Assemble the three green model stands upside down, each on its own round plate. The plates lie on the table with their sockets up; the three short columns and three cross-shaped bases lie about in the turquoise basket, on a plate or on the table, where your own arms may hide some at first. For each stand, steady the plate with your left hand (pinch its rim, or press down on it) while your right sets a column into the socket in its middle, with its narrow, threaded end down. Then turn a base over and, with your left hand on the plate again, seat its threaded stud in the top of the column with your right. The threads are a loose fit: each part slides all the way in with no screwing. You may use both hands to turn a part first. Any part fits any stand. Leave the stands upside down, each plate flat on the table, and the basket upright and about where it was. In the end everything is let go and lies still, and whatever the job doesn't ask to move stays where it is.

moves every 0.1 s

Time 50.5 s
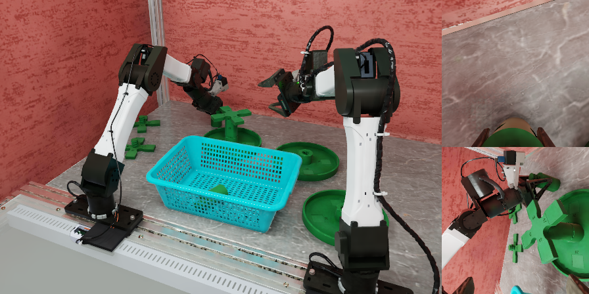C529 R534603512434533568545589502077 L498646572546575548571501430040

L499502498499501500462
L498501496499501501462
L497499495499501501462
L495493493
L493486492
L491476489
L489465487
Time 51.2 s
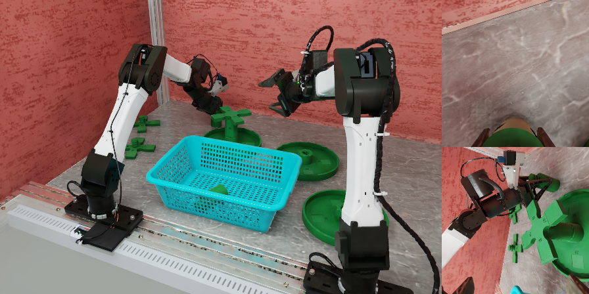C529 R534603512434533568546589502077 L497645571545576547571501430040

L494445485500496495490
L499427487503491488490
L515414486506484477490
L530410484506479469490
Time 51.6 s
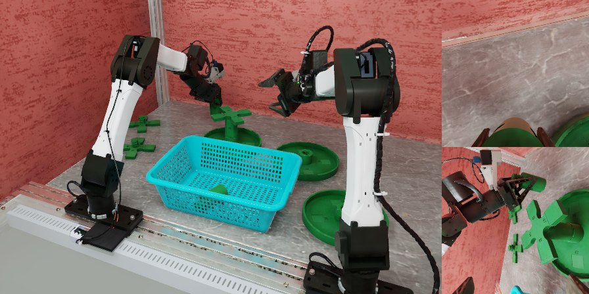C529 R534603512434533568546589502077 L498629568548571552578494438040

L543413479505477461490
L549415476504477457490
L542419470502479453490
L535417468501480450490
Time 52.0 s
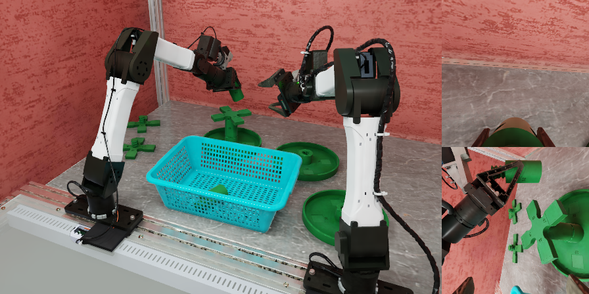C529 R534603512434533568546589502077 L515612557559551563581464453040

R500499500 L526420460499482447490
R501497500 L522421455498484445490
R504482498 L515431448496488444490
R507469496500500501500 L513439443495491443490
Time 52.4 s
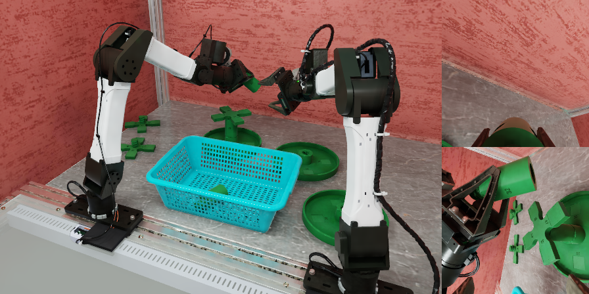C529 R534601513434532568546589502077 L524600541567527569562428468040

R514468476495500507500 L510457441494494444490
R518471455491499514500 L508470441493496445490
R534485450483497524500 L506483449494498451490
R546499458478496531500 L505488457495498456490
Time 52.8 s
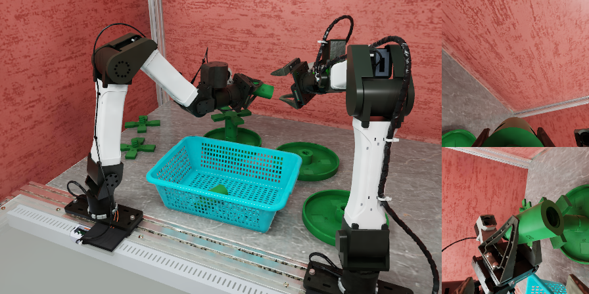C529 R544593505432528568535594496077 L531601521573504569526406479040

R532511486476494532500 L502489473498498465490
R508517504476493531500 L498494482498498473490
R479515513482491523500 L493490491500497482490
R466507513489492516500 L491484497502497487490
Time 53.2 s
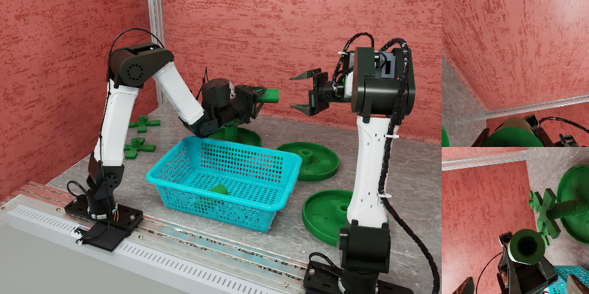C529 R551599507425523562510596476077 L533603516571491570504402483040

R473495505496494509500 L491484499503498492490
R483490500499496505500 L493490498502499495490
R492492498500497504500 L494495498
R495496498499498503500 L495497498
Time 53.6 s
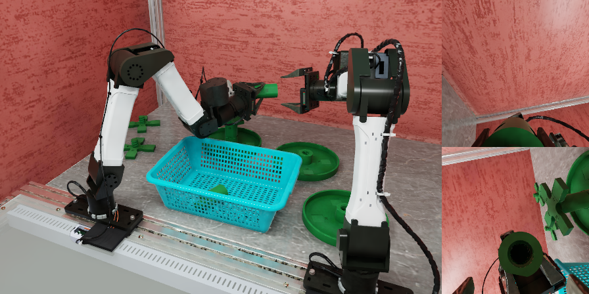C529 R546598508422521560507597475077 L532600516570486570499402481040

R495498497499498502500 L496498498
R496499497498498502500 L497498498
R496500497 L498497499
R497500498 L499496499
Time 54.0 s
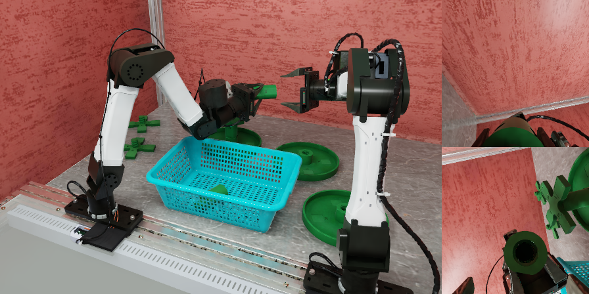C529 R546597508422520559505596474077 L531601515569486571499402481040

R498500498 L499496500
L499496499
L499496499
L500496499
L499496500
L500496500
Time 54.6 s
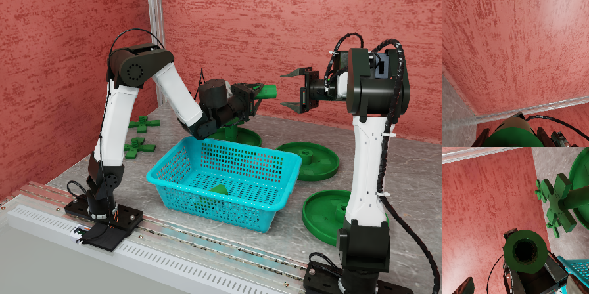C529 R545597508421520558505596474077 L531600515569486571499402481040

L500497500
hold
hold
hold
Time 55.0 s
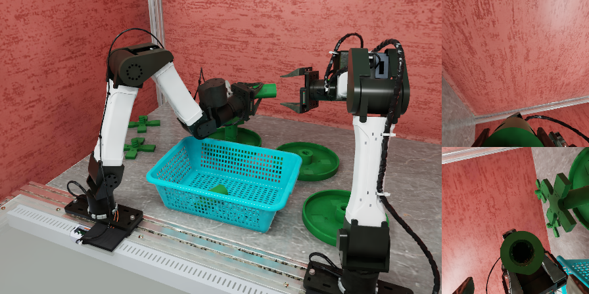C529 R545597508421520558505596474077 L531600515569485570499402481040

R493504504500507498500
R487507508500513495500
R481509513501516494500
R480505517502516494500
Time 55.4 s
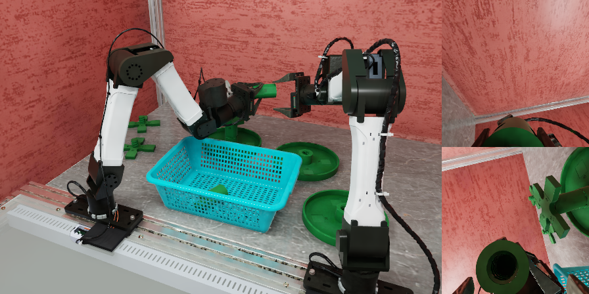C529 R539602509426525563507595469077 L531600515569485570499402481040

R489497519504513496500
R496495518505510497500
R501495515504508499500
R502496514504506499500
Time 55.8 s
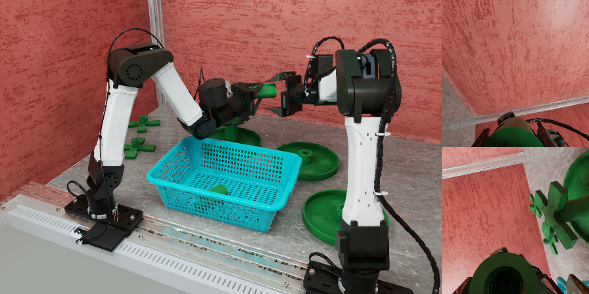C529 R536602512431526568507595470077 L531600515569485570499402481040

R503494511504504499500
R502493509503503499500
R501495507503502500500
R501497506502502500500
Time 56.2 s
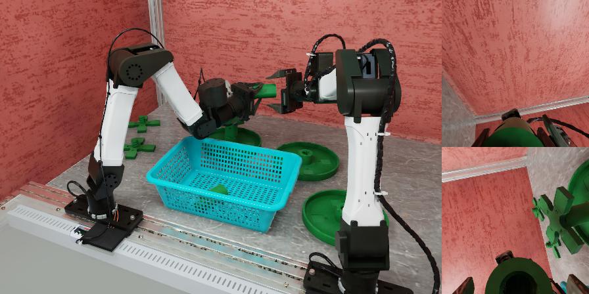C529 R536601513432525569507596472077 L531600515569485570499402481040

R501500505
R501500505
R501500505
R501500505
R500500505
R500500504
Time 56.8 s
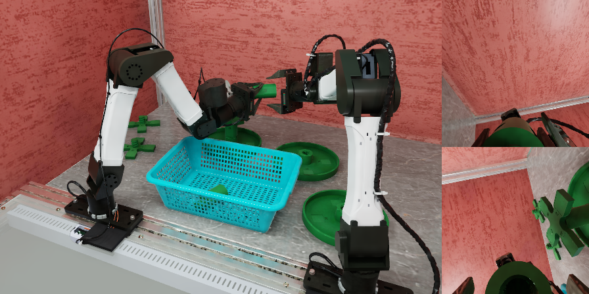C529 R536601514433525570507596472077 L531600515569485570499402481040

R500499503
R500498502
R500498501
hold
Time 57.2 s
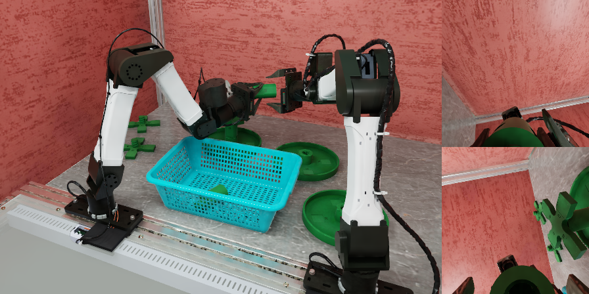C529 R536600515433524571506596473077 L531600515569485570499402481040

hold
hold
R499501499500500500460
R499501500500500500460
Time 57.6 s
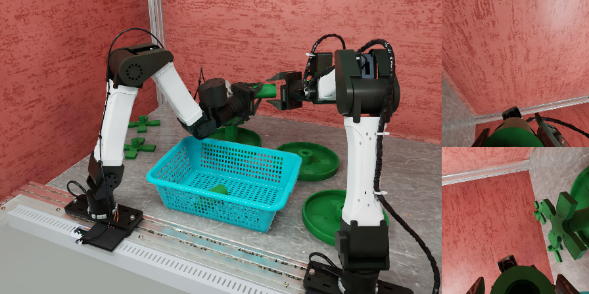C529 R536600515433524571506596473050 L531599515569485571499402481040

R499502499500500500460
R499502499500500500460
R499502499500500500460
R499502499500500500460
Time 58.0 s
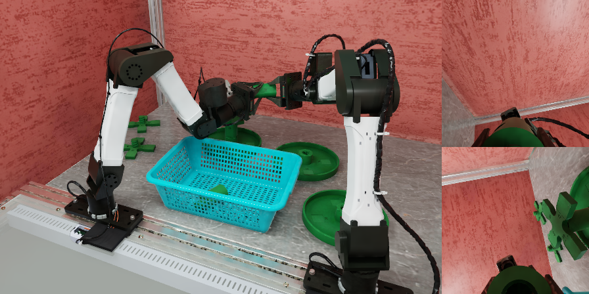C529 R536600515434524571506596473040 L531599515569485571499402480040

R499502499
R499502499
R499502499 L500501499500500501532
R499502499 L499501499500500501532
R499502499 L499501499500500500528
R501502499 L498501499
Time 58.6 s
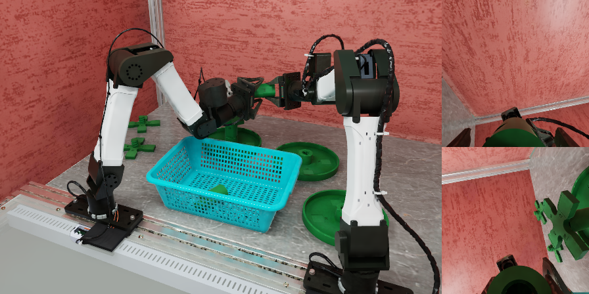C529 R535600515433524571507596474040 L531599515569485571499402480070

R502502499 L498501498
R502501500 L497502497
R502501500 L492503492
R502500500 L487504488
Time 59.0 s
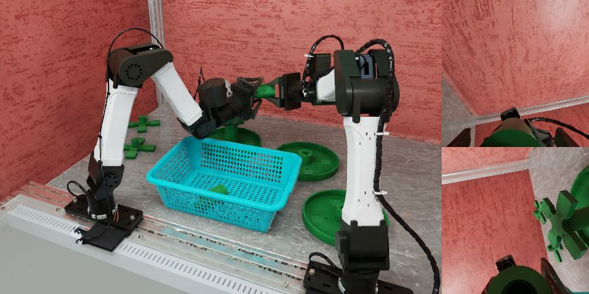C529 R535601515433524571507596474040 L530600515569485571499402481070

L480506480
L475506475
R511498500500500499490 L479502477499502506500
R521495500500500497490 L485498482498505512500
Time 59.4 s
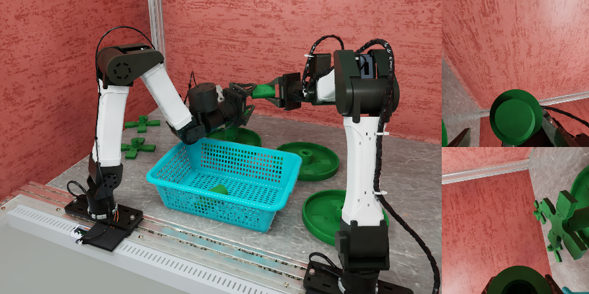C529 R536601515434524571507596473040 L524600508571488570501402481070

R539493504501501489490 L500502486495509521500
R551490507503501480490 L514519485491513531500
R550493511505498469490 L533550490487517540460
R545507512504496460490 L545571491484520544460
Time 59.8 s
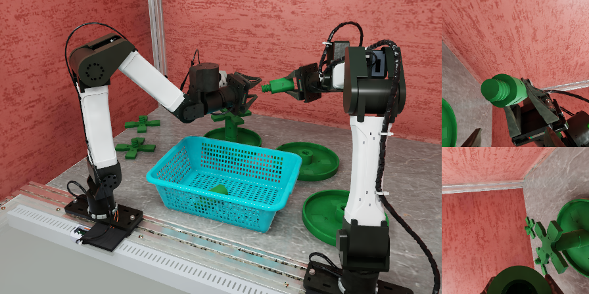C529 R552596519441532575524595478040 L529595505578504562519403483042

R535527506499492454490 L548589491482522545460
R531540500495490451490 L545604489480522546477
R528544488492487451490 L535608487479522544486
R527541480491484451490 L526602484479521540500
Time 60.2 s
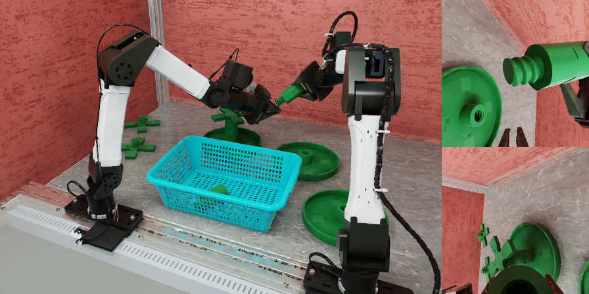C529 R560604522455555570564575483040 L545616506579543543551415491007

R522536469489480452490 L516592481480519533500
R518532462488476453490 L510586481481517528500
R511532459487472455490 L504579482484513522500
R507533459485470457490 L502573484487510518500
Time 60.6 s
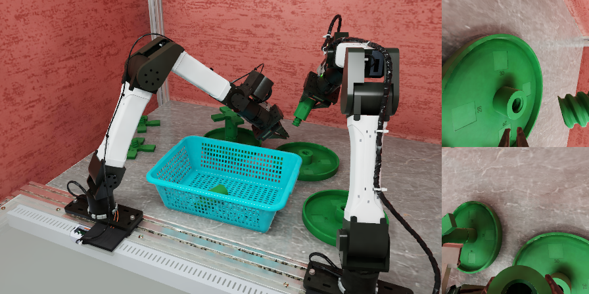C529 R566612514472577557592538494040 L551636503572566523569428494007

R502532467485470463490 L499563487490507513500
R502532474485471468490 L500553491493505509500
R503532480487477476490 L501542494495503505500
R504531483489483483490 L502535496497502503500
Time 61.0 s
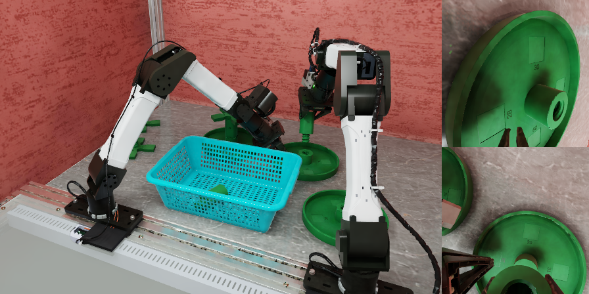C529 R566622508484589542598511516040 L551648501567573516574433495007

R503520487492489490490 L497535495496501505500
R501511490495493494490 L492537493496501507500
R500507490495496497490 L485544490494500510500
R498506491495497498490 L480551487492500513500
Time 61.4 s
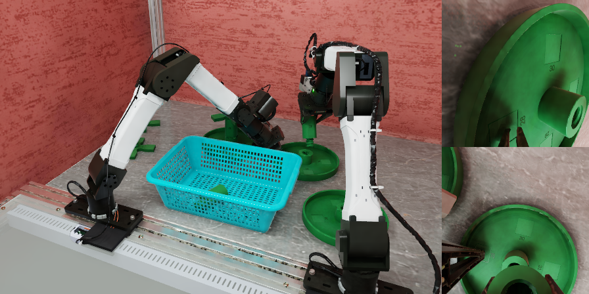C529 R567624508487591540598504521040 L551652501565574515575434496007

R497506491495498499490 L481547487493500512500
R497505491495498500490 L481544488493500511500
R497504492496499500490 L481544488493500511500
R498503495 L481544488493500511500
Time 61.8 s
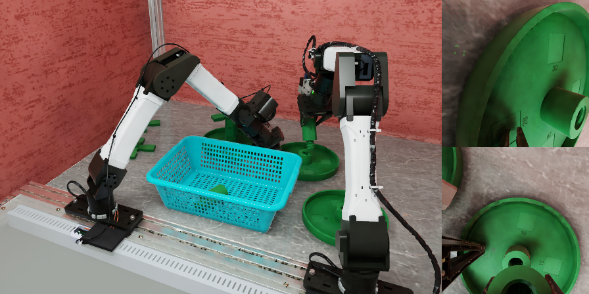C529 R566625506487592537597505523040 L550652501565574515575435496007

R499501498 L481544488493500511500
L481544488493500511500
L481543488493500511500
L481543488493500511500
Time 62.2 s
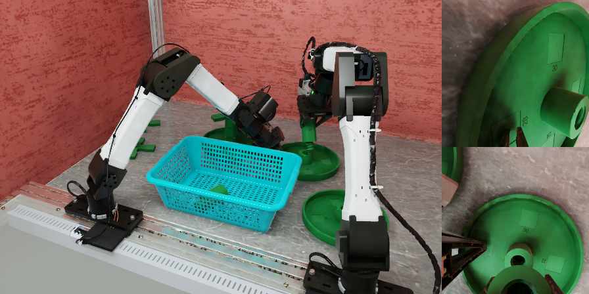C529 R566626505487593535597505523040 L551652501566574515575434495007

R500498501 L481543488493500512500
R500498501 L481543488493500512500
R500498501 L481543488493500512500
R500498501 L481543488493500512500
R500498501 L481543488493500512500
L481543488493500512500
R500498501 L481543488493500512500
R500498501 L481543488493500512500
L481543488493500512500
L481543488493500512500
L481543488493500512500
L481543488493500512500
L481543488493500512500
L481543488493500512500
L481543488493500512500
L481543488493500512500
L481543488493500512500
R500499502503500501490 L481543488493500512500
R499499502506500502490 L481543488493500512500
R499499502508499502490 L481543488493500512500
R498495501509499503490 L481543488493500512500
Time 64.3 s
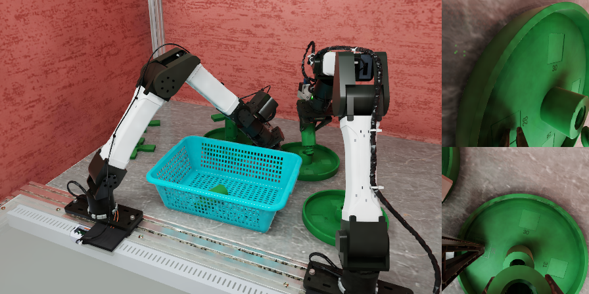C529 R566629505487592537597505523040 L551652501566574515575434495007

R498491505510499503490 L481543488493500512500
R498495505508500503490 L481543488493500512500
R498500504505500502490 L481543488493500512500
R499504502503500502490 L481543488493500512500
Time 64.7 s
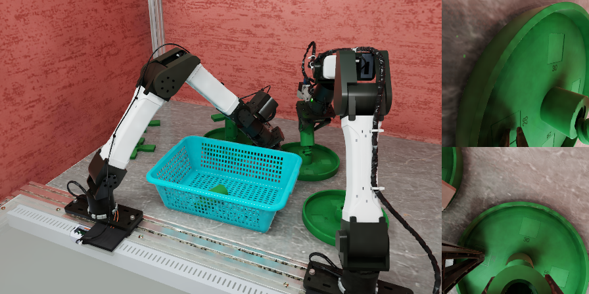C529 R565629506486589543597504524040 L551652501566574515575434495007

R499503500 L481543488493500512500
R500505498 L481543488493500512500
R500504496 L481543488493500512500
R501504494 L481543488493500512500
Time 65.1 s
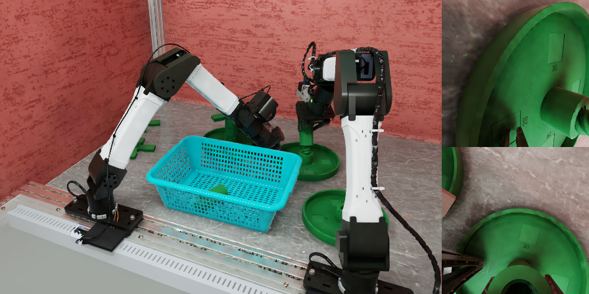C529 R565630508485588546597504524040 L551652501566574515575434495007

R501503493 L481543488493500512500
R501503493 L481543488493500512500
R500502493 L481543488493500512500
R500503492 L481543488493500512500
R500502493 L481543488493500512500
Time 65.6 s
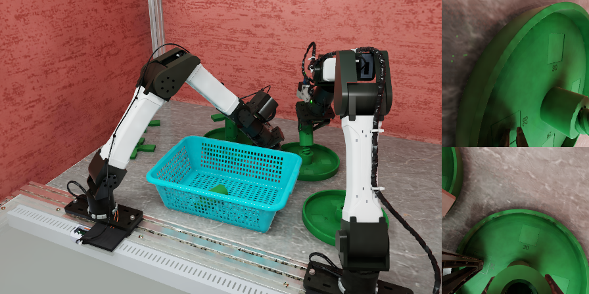C529 R565630508485587546597504524040 L551652501566574515575434495007

R499503493 L481543488493500512500
R499503493497500501490 L481543488493500512500
R499503493 L481543488493500512500
R499503494497500501490 L481543488493500512500
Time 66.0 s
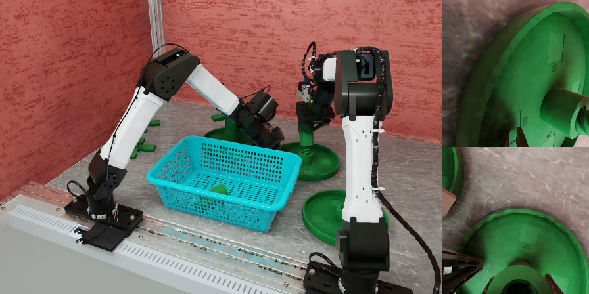C529 R565630508485587546597504524040 L551652501566574515575434495007

R499503494 L481543488493500512500
R499503496 L481543488493500512500
R499502497 L481543488493500512500
R499507494497500501490 L481543488493500512500
R500511491495500502490 L481543488493500512500
R499513493495500502490 L481543488493500512500
R499514496495500501490 L480543488493500512500
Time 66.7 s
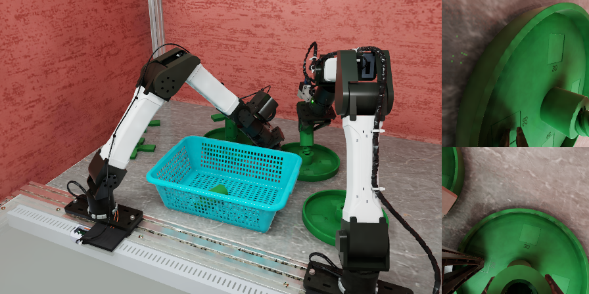C529 R565630507484587546597505524040 L551652501566574514575434495007

R498514498498500501490 L480543488493500512500
R498515498500500501490 L480543488493500512500
R498514496504500501490 L480543488493500512500
R499514494508500502490 L480543488493500512500
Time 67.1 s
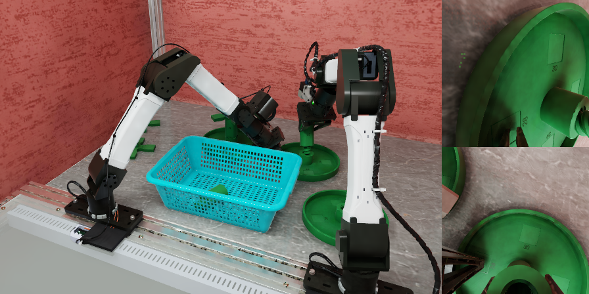C529 R566629507484585550597504524040 L551652501566574514575434495007

R499515492511499502490 L480543488493500512500
R499517492512499502490 L480543488494500512500
R499520491512499502490 L480543488494500512500
R499523491512500502490 L480543488493500512500
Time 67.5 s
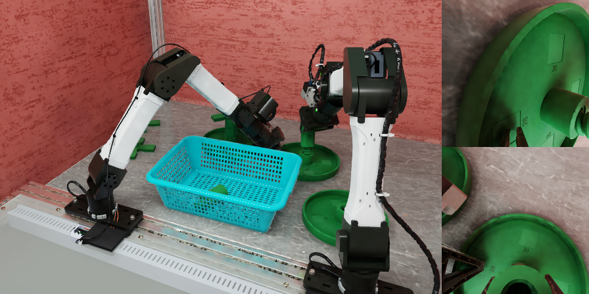C529 R566628503482574564597501525040 L551652501566574514575434495007

R499526491510500502490 L480543488493500512500
R499528491507500502490 L480543488493500512500
R499534491500500501490 L480543488493500512500
R500540490494501500490 L480543488493500512500
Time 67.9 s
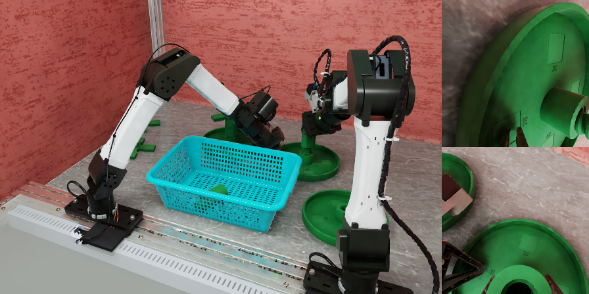C529 R566627501481565574597500525040 L551652501566574514575434495007

R500550485487501500490 L480543488494500512500
R500560479482501500490 L480543488494500512500
R500559478482501500490 L480543488493500512500
R500559479482501500490 L480543488493500512500
R500559479482501500490 L480543488493500512500
R500559479482501500490 L480543488493500512500
R500559479482501500490 L480543488494500512500
R500559479482501500490 L480543488494500512500
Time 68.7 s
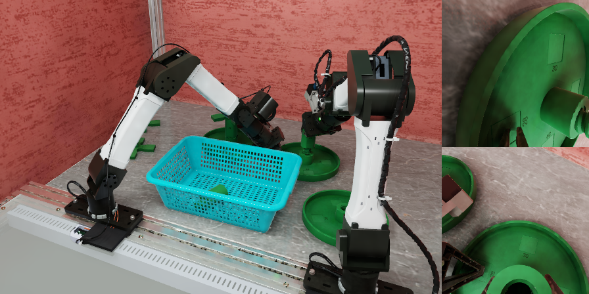C529 R566627501480564574597500526040 L551652501566574514575434495007

R500559479482501500490 L480543488493500512500
R500559479482501500490 L480543488493500512500
R500547481484501500490 L480543488493500512500
R500536483487501500490 L480543488493500512500
R499524486489500500490 L480543488493500512500
R499513488492500500490 L480543488494500512500
R499502491494500501490 L480543488494500512500
R499491494497499501490 L480543489494499512500
R499491500493500500490 L480542489494499512500
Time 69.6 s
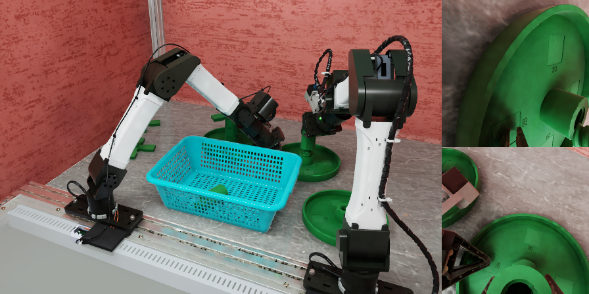C529 R565627498478568570596503526040 L551652501566574514575434495007

R499492507489500499490 L480542489494499512500
R501492513487501497490 L480542489494499512500
R502494517486501496490 L479542489494499512500
R502499515484501495490 L479542489494499512500
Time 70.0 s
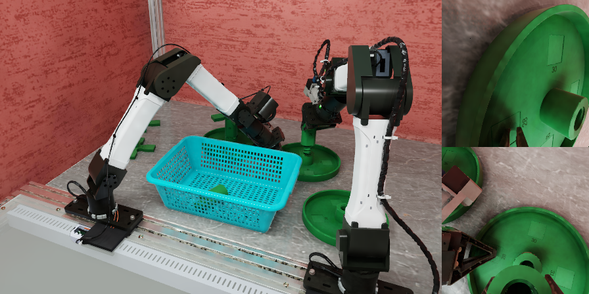C529 R565624499478578559596508525040 L551652501567573514574433495007

R502501513483501494490 L479542489494499512500
R503501512483501494490 L479542489494499512500
R503501511483501494490 L479542489494499512500
R503507508489501494490 L479542489494499513500
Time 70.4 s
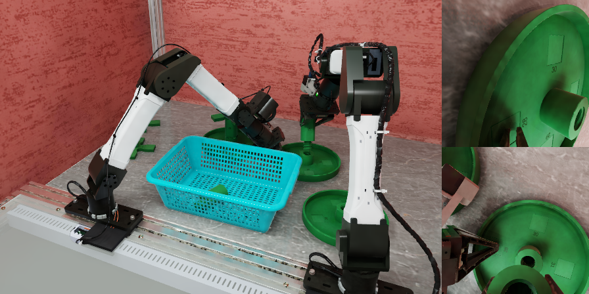C529 R565623502479587545597511523040 L551652501567573514574433495007

R503514506494501495490 L479542489494499513500
R503515504498500495490 L479542489494499512500
R504511510501500495490 L479541489494499512500
R504509513503500496490 L479542489494499512500
